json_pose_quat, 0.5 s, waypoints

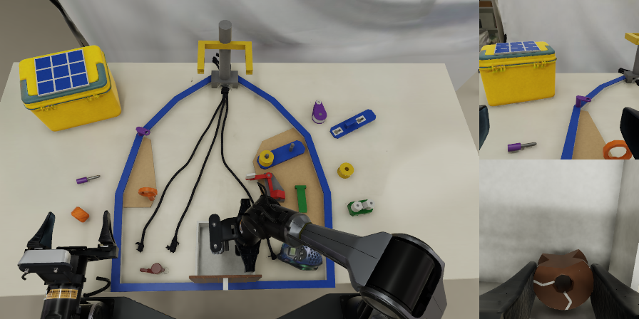R 170 -32 44, -2 12 -99, 100 2 -1, 38. L 185 299 202, 100 4 -9, 3 -100 -3, 99. Camera 9 14 857, 42 -5 -90, -2 -100 5
{"right": {"position": [0.170, -0.032, 0.044], "rotation": [0.049, -0.698, -0.713, -0.038], "gripper": 0.038}, "left": {"position": [0.185, 0.299, 0.202], "rotation": [0.023, -0.739, -0.002, -0.674], "gripper": 0.099}}

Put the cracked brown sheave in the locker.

{"right": {"position": [0.167, -0.033, 0.026], "rotation": [0.051, -0.697, -0.714, -0.036], "gripper": 0.033}}
